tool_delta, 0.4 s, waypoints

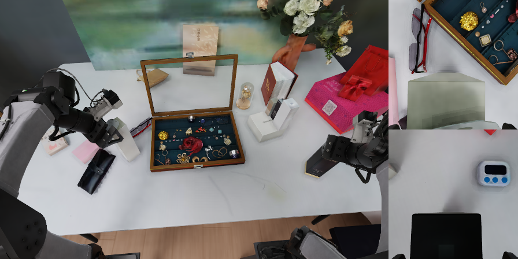R 426 523 283, 22 83 51, 92 0 -39, 84. L -276 510 359, 33 88 34, 75 -3 -66, 85. Camera 696, -2 82 58, 100 2 0

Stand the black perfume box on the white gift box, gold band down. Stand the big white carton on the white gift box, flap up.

R501497517500499501501 L504496515502502500501
